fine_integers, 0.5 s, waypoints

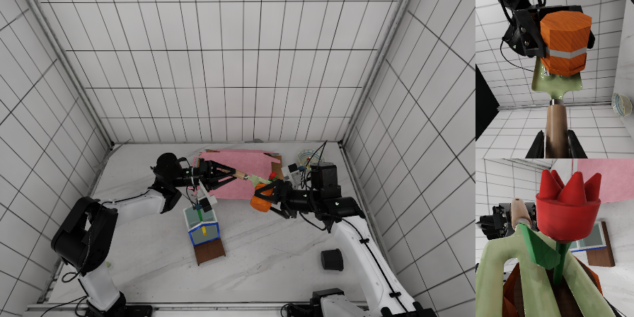R 257 -133 277, 31 86 -40, 0 -42 -91, 62. L 336 -38 291, 0 -99 11, 11 -11 -99, 23. Camera -130 -64 898, 66 1 -75, 0 -100 -1
25665,-13275,27738,-19820,2012,-3225,6188,33590,-3833,29083,1048,20386,-22767,2256

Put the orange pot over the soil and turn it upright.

26679,-13760,27900,-19878,439,-5616,2132,33493,-4088,29749,2357,18241,-21971,0
